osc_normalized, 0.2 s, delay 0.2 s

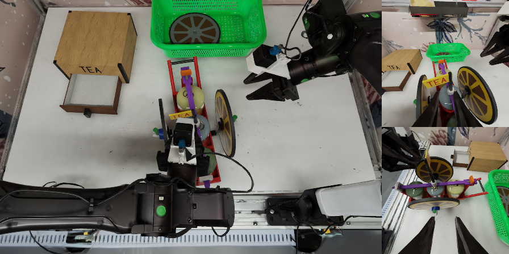R 269 -139 218, -6 76 -65, 100 8 0, 34. L 168 8 213, 96 -10 -27, -11 -99 0, 23. Camera -1 0 700, 34 0 -94, 0 -100 0

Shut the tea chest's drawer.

[0.000, 0.000, 0.000, 0.000, 0.000, 0.000, 0.22, 0.074, 0.259, -0.101, 0.031, 0.153, -0.005, 1.00]
